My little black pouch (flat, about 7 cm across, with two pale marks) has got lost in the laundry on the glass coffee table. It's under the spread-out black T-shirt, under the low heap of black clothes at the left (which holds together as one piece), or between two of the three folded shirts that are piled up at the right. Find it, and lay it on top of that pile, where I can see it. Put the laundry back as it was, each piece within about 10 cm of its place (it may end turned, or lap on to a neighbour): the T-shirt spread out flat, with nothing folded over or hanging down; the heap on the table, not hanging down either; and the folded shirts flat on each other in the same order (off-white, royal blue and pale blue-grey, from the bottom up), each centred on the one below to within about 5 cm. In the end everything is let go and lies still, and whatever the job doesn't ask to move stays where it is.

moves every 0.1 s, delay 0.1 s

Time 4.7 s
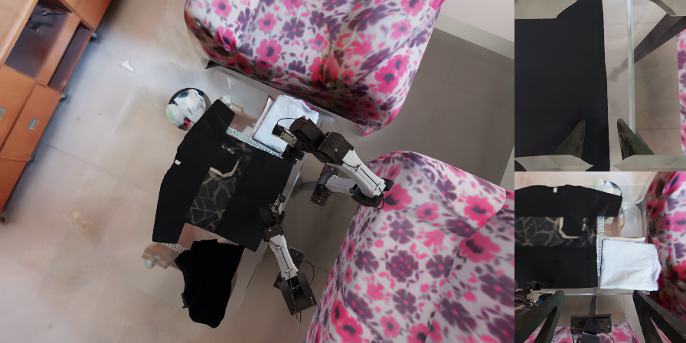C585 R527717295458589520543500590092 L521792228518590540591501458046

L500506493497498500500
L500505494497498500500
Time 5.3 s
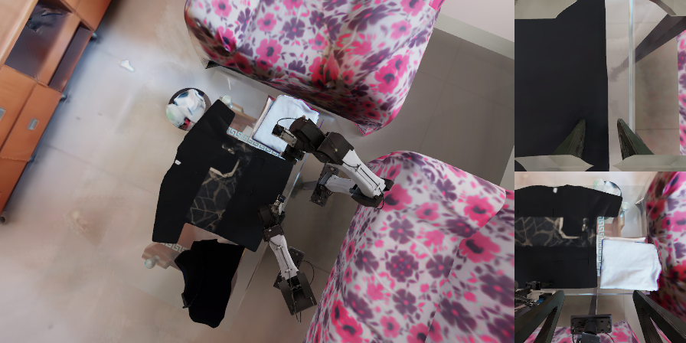C585 R527717295458589520543500590092 L521792227517590539592500460046

L500503497
L500503497499500500460
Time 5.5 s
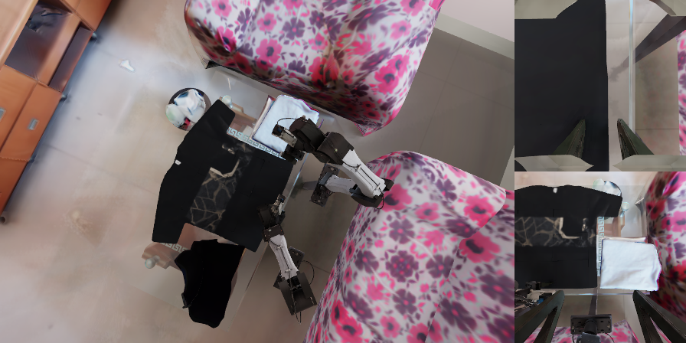C585 R527717295458589520543500590092 L521792227517590539592500460046

L500503497499500500460
L502504495498500499476
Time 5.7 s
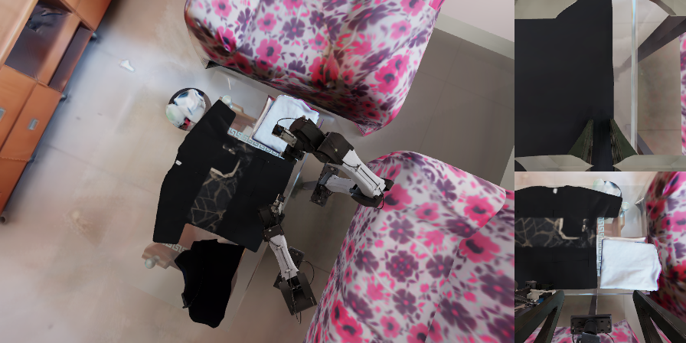C585 R527717295458589520543500590092 L521792228516590540592501460017

L501504494497500500491
L500503495498500500492
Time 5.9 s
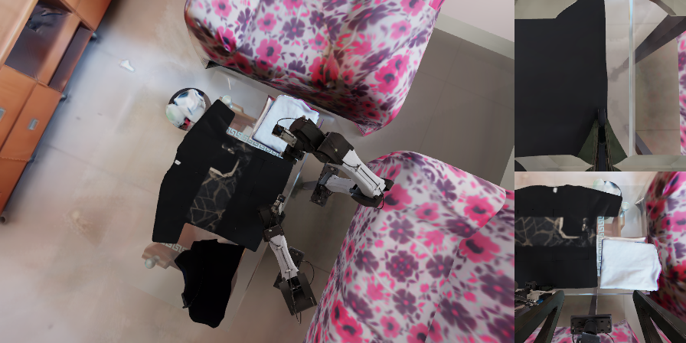C585 R527717295458589520543500590092 L521792228517590540592501460009

L500503496498500500492
L500493497
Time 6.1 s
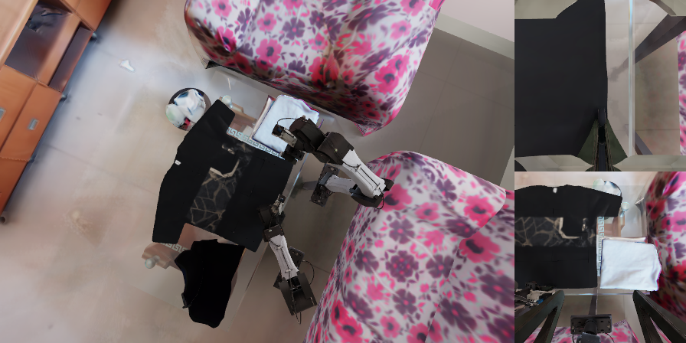C585 R527717295458589520543500590092 L522792227517590540592500460009

L500482498
L495463502500500502492
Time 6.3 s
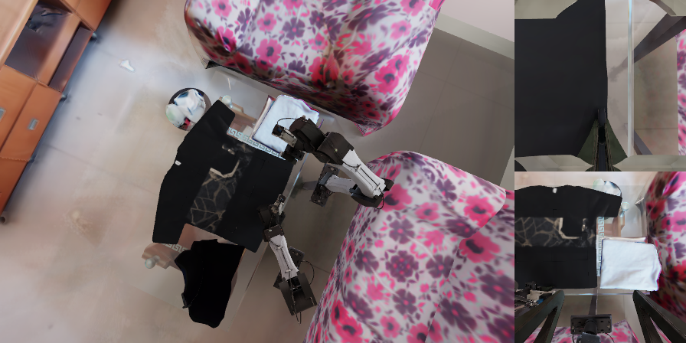C585 R527717295458589520543500590092 L522792225519591536592497460009

L487445511504500506492
L472424527512500513492
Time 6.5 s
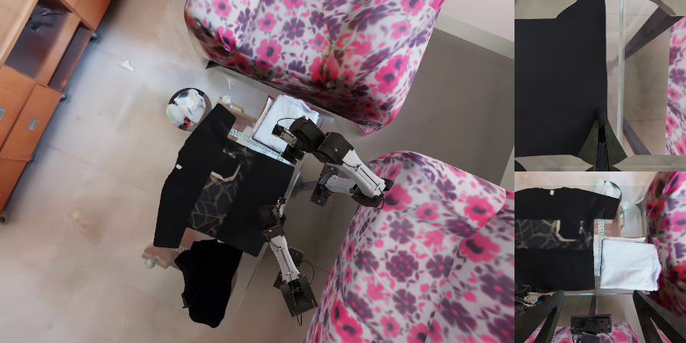C585 R527717295458589520543500590092 L523789221520594528592492461009

L460411538519501519492
L453407540521502523492
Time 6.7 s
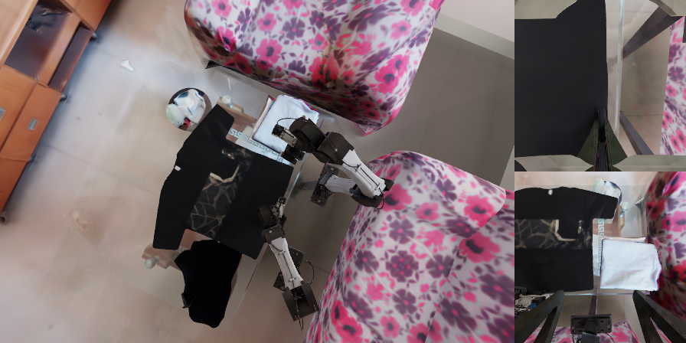C585 R527717295458589520543500590092 L519779224513594531592500461009

L450408536520503525492
L449410532518504525492
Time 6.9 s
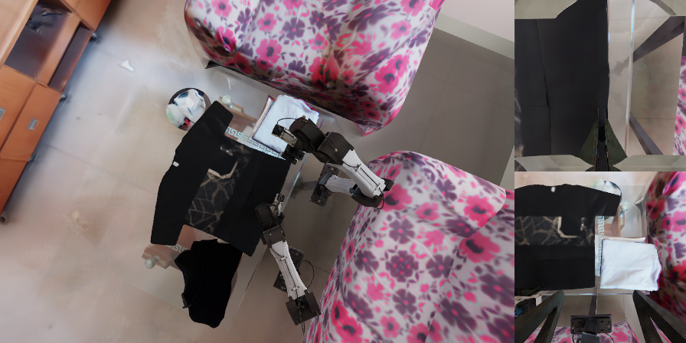C585 R527717295458589520543500590092 L514771228506593536592509462009

L448410530518504525492
L447409530518505526492
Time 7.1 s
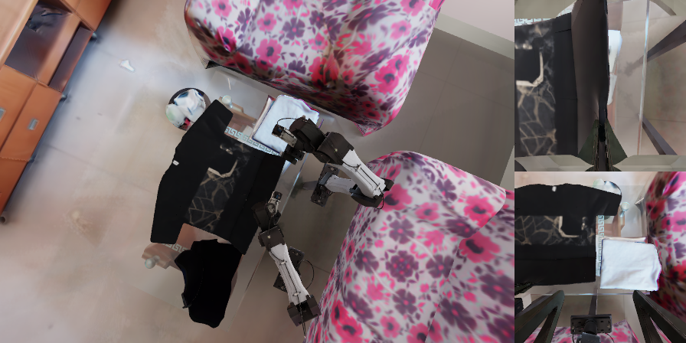C585 R527717295458589520543500590092 L507760232496591541590520462009

L448411529517505526492
L448415528515505526492
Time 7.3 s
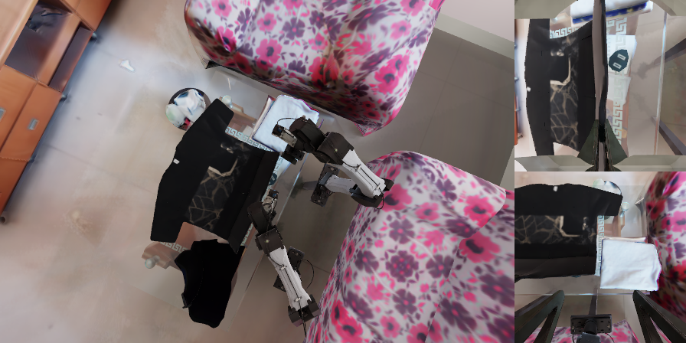C585 R527717295458589520543500590092 L499748236486587547587534464009

L447419526513505525492
L447420524513504526492
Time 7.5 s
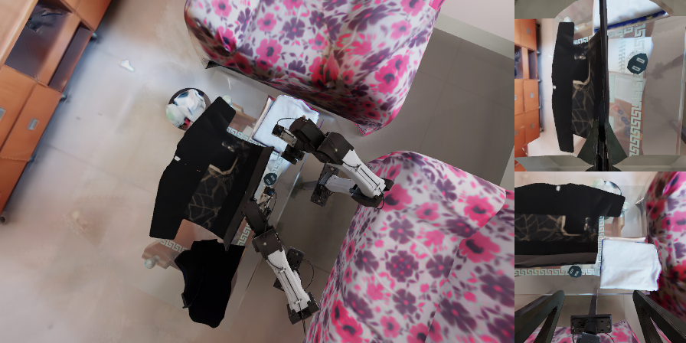C585 R527717295458589520543500590092 L489736242474581553581548466009

L447419523513504527492
L446418523514504528492
